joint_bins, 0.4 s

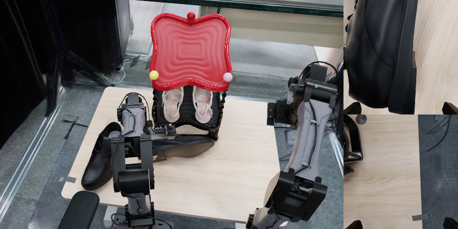R joints -14 78 98 -84 -6 -11, 278 -228 294, 45 2 -90, -1 -100 -3, 92. L joints 13 80 56 -55 18 86, 269 197 99, 24 -25 -94, -94 -29 -16, 92. Camera -366 54 974, 68 7 -73, 13 -99 1

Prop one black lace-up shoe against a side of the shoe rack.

128 128 128 128 128 128 255 128 128 128 129 128 128 255
